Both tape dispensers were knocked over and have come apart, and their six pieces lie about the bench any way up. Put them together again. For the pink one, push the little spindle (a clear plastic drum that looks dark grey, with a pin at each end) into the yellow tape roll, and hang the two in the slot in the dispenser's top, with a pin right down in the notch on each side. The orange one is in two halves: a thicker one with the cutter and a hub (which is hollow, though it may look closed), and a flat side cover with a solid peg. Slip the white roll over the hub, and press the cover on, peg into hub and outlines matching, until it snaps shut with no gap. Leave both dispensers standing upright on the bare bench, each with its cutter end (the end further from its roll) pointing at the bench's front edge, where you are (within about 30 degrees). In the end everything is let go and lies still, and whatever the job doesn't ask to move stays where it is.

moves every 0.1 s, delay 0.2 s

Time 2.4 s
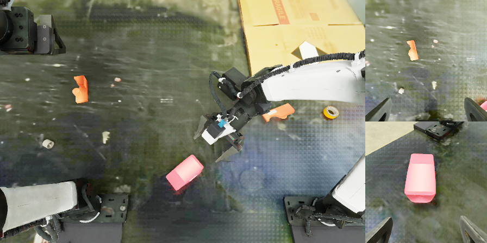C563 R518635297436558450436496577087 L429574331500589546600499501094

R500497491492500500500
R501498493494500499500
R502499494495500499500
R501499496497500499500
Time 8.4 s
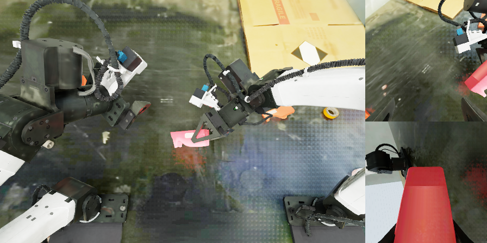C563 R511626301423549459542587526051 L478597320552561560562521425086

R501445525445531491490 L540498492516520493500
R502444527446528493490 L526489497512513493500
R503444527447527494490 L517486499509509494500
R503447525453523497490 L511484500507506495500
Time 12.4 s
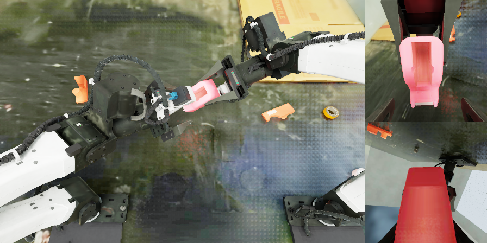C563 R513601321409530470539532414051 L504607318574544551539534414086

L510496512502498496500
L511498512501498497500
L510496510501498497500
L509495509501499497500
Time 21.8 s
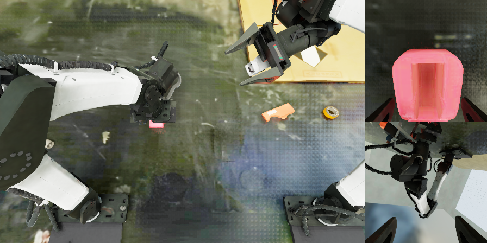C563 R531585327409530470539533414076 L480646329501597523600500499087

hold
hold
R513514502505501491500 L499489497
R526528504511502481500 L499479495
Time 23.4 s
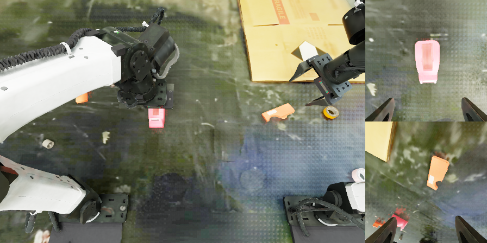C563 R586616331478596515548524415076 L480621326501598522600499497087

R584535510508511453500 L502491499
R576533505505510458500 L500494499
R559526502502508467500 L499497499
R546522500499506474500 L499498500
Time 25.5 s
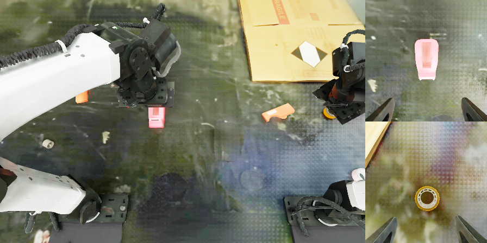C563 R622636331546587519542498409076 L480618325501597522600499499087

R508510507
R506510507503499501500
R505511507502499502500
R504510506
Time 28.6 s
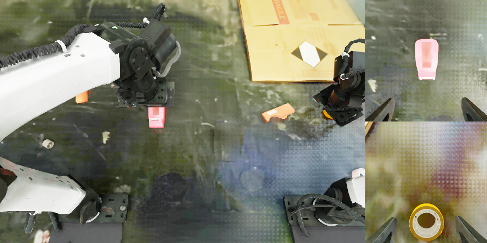C563 R628646333545587519542499409067 L480618325501597522600499499087

R500501499500500500460
R500501499500500500460
R500500499500500500460
R499489499
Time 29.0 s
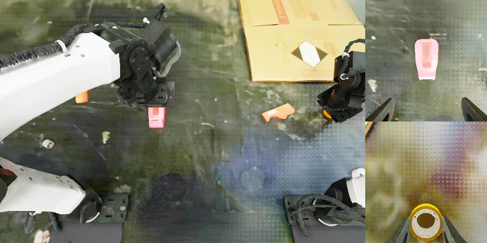C563 R628646333545587519541499409042 L480618325501597522600499499087

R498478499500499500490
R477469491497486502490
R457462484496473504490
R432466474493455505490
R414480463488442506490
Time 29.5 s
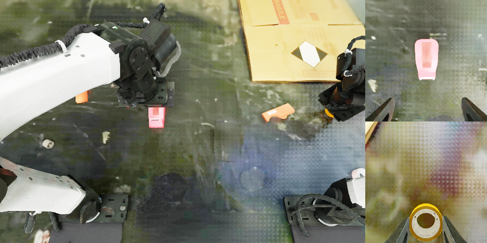C563 R626641333544588521545499411042 L480618325501597522600499499087

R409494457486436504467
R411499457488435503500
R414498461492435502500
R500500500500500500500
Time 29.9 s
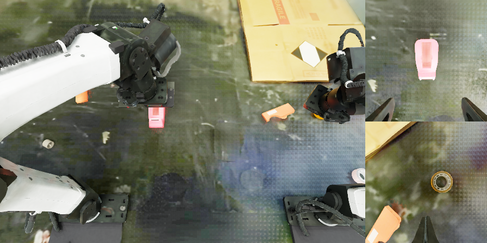C563 R602632326524590536585498447000 L480618325501597522600499499087

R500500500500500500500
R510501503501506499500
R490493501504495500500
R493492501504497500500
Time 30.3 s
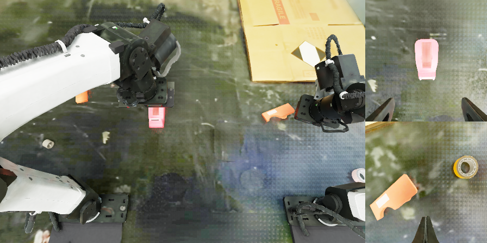C563 R594633322515593535594497466000 L480618325501597522600499499087

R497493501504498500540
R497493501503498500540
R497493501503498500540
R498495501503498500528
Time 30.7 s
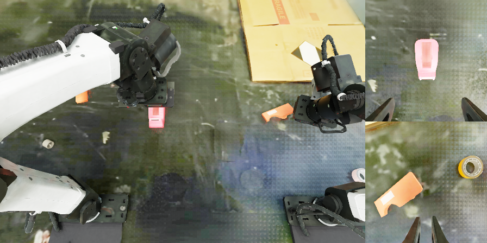C563 R592633322514592536595498468027 L480618325501597522600499499087

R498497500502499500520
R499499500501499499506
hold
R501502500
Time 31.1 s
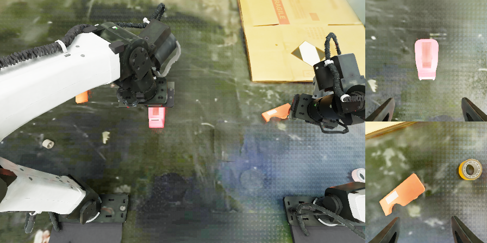C563 R591631322513591539595499469066 L480618325501597522600499499087

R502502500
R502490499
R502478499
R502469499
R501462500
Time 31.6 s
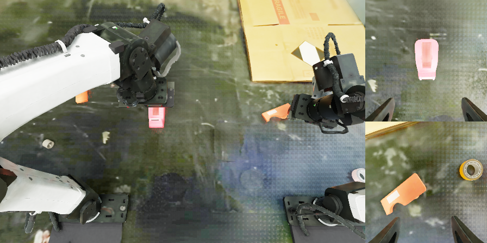C563 R591630322513591539595499469066 L480618325501597522600499499087

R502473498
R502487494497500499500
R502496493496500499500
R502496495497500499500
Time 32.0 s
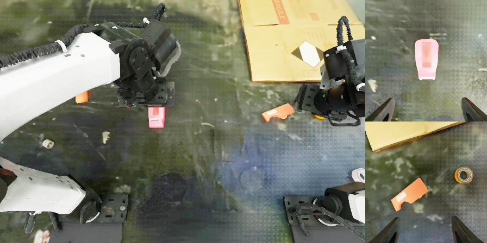C563 R591621324513590541595500469066 L480618325501597522600499499087

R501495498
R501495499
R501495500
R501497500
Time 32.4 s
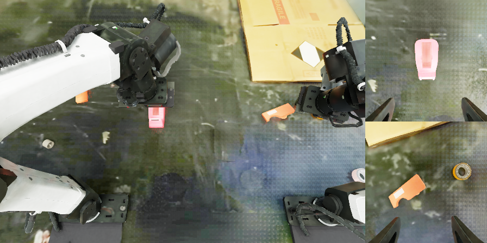C563 R591621322514591539595499469066 L480618325501597522600499499087

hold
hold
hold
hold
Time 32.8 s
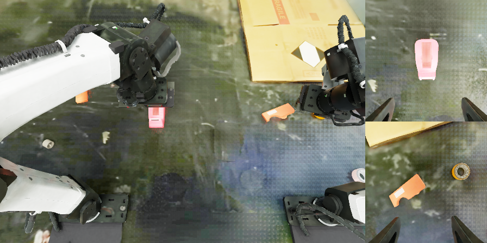C563 R591620322514591538595498469066 L480618325501597522600499499087

hold
R509501511505509501500
R518501520510519501500
R533513525512530500511
R545527526511538500511
R549539520507538499506
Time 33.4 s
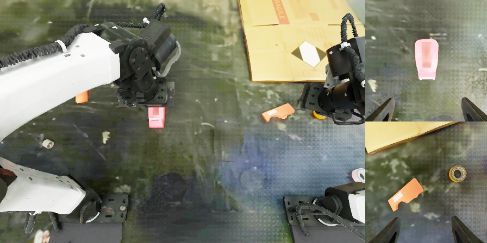C563 R594620324517590541593499462068 L480618325501597522600499499087

R547542514505535499500
R535532510505527499500
R526525507504520500500
R515517504503513500500
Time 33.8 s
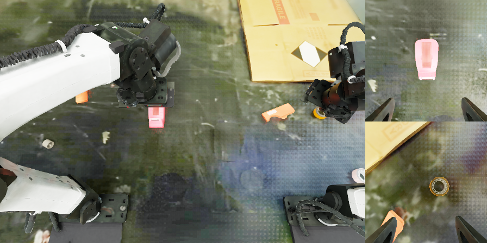C563 R608629329533588535575499434076 L480618325501597522600499499087

R509513501502509500500
R504511498501506500500
R503511497501505500500
R503511497500504501500
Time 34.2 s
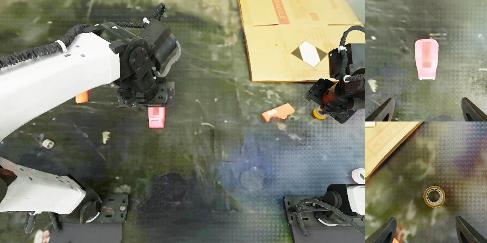C563 R612632331537586534567500426076 L480618326501597522600499499087

R502511496500504501500
R502510496499503501500
R502507497
R502503499
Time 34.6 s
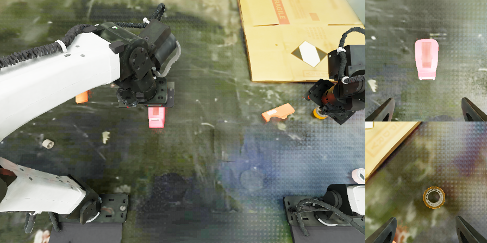C563 R612633331538586534565501424076 L480618326501597522600499499087

hold
hold
hold
hold
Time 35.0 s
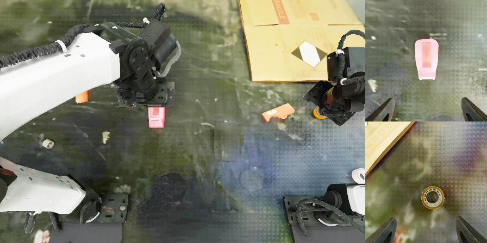C563 R613634331538586533564501423076 L480618326501597522600499499087

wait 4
R504505502
R508510504
R510516505
R509516507500499500500
R505511508
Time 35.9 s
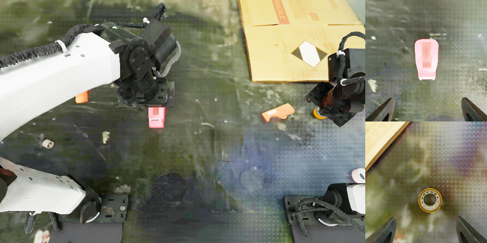C563 R615636330539587531562500422076 L480618326501597522600499499087

R503508510502497500500
R501507509502497501500
R501508508501497501500
R500507506500497501500
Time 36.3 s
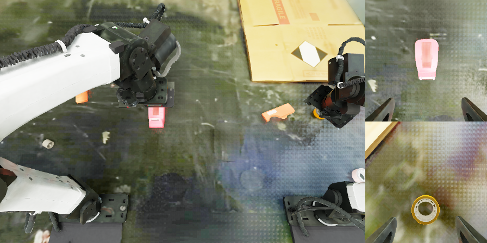C563 R618641331540586530561499421076 L480618326501597522600499499087

R500507506500497501500
R499508505500497501500
R500509504499497501500
R499508503499497502500
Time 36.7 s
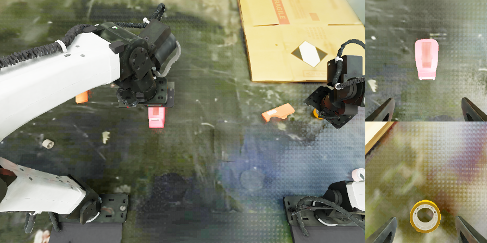C563 R619643332541586530560499420076 L480618326501597522600499499087

R498504503500497502500
R497502504500497502500
R495501504500496502500
R495501504500496502500
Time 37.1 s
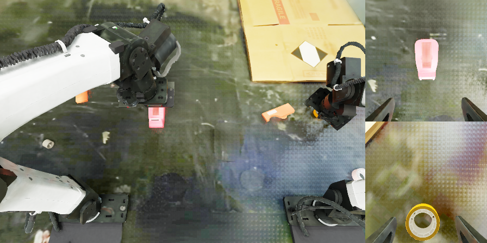C563 R620645332541587528560498420076 L480618326501597522600499499087

R495500504501496502500
R495500504501496502500
R496501503500497502500
R497500502
R498500501
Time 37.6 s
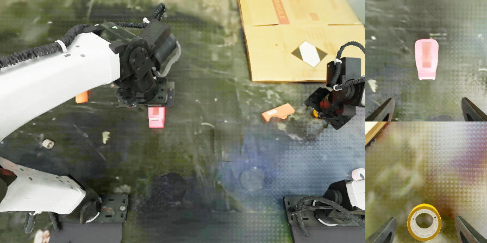C563 R620645332540587529561498421076 L480618326501597522600499499087

hold
hold
hold
hold
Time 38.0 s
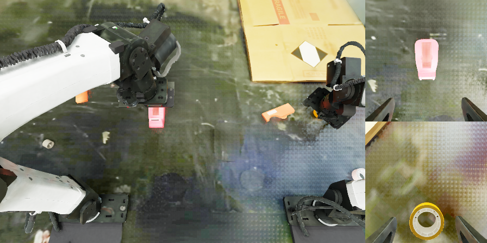C563 R619646332538587530563499422076 L480618326501597522600499499087

R500499500500500500460
R500499501500500500460
R500499500500500500460
R500499500500500500460
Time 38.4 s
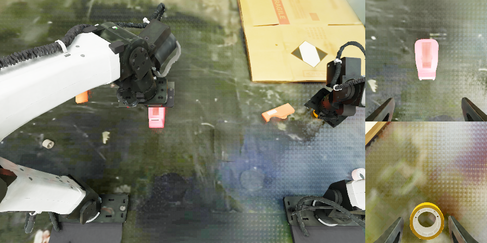C563 R619646333538587530563499422050 L480618326501597522600499499087

R500499501500500500460
R500499500500500500460
R500489500
R499479500
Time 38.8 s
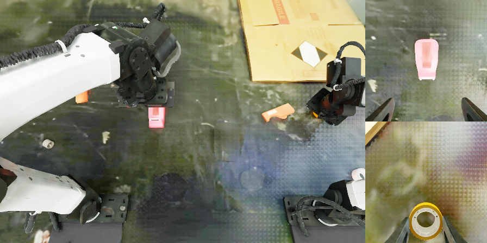C563 R619646333538587530563499422042 L480618326501597522600499499087

R482467493498489500490
R466457486497479501490
R444457474494462502490
R428465466490450503490
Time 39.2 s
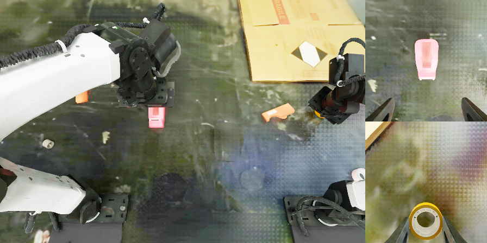C563 R617641332537588530566498425042 L480618326501597522600499499087

R421474462490444502490
R420481461491442502490
R420487462493442501490
R421490463496441501490
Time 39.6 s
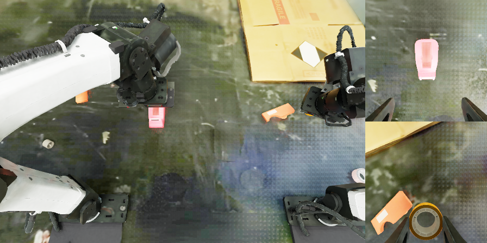C563 R596628326518590541593498464042 L480618326501597522600499499087

R420493465498441501490
R420494467500441502490
R418497467502441503490
R416498468504441505490
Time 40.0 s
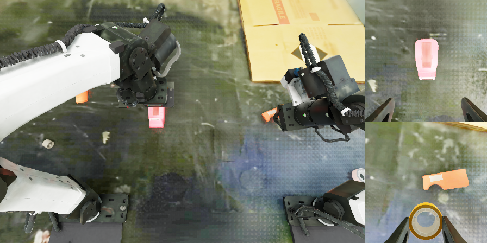C563 R570625316491591540597498525042 L480618326501597522600499499087

R413502471505443506490
R411504473506444508490
R412507474506448510490
R412508474506451511490
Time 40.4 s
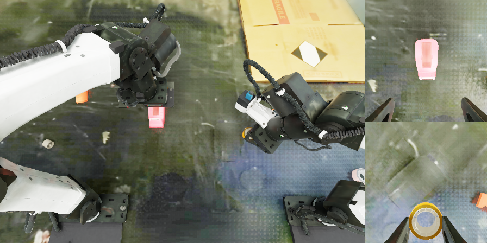C563 R547629304471592526565499576042 L480618326501597522600499499087

R421510475505458511490
R428511477504463510490
R444506483503473509490
R456502488502480509490
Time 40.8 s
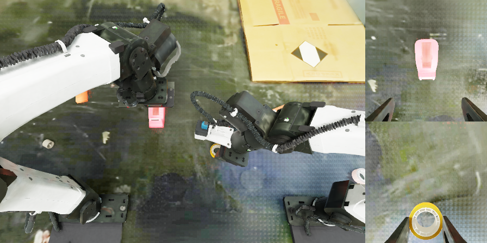C563 R525637295461592509523501597042 L480618326501597522600499499087

R471495493501488508490
R480493496501493507490
R485492496500495506490
R486493496500496505490
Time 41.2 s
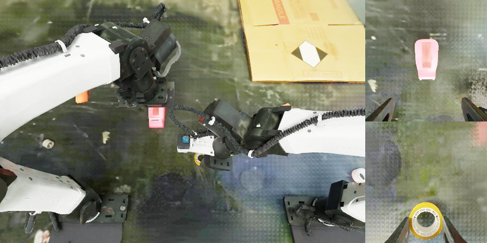C563 R516640293457590502505500600042 L480618326501597522600499499087

R487493496500497505490
R487493496500497505490
R490495496500497504490
R494497498500498503490
